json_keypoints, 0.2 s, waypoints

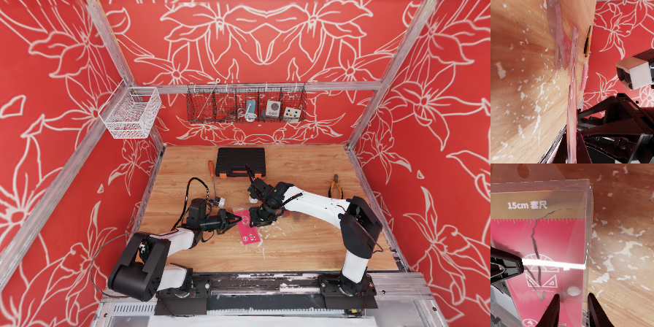R 204 31 100, -10 38 -92, 24 -89 -39, 29. L 225 100 103, 26 -91 -33, 11 -31 94, 8. Camera -131 61 897, 64 1 -77, -1 -100 -2
{"right": {"points": [216.3, -14.1, 210.4, 198.4, 53.0, 109.5, 210.3, 9.1, 90.3]}, "left": {"points": [194.0, 209.0, 142.1, 226.6, 95.7, 115.9, 223.4, 104.2, 89.7]}}

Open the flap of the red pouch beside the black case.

{"right": {"points": [215.0, -13.0, 207.1, 197.2, 45.7, 102.2, 206.8, 11.1, 88.3]}, "left": {"points": [194.8, 208.3, 144.8, 226.4, 95.3, 118.0, 224.5, 101.0, 99.0]}}
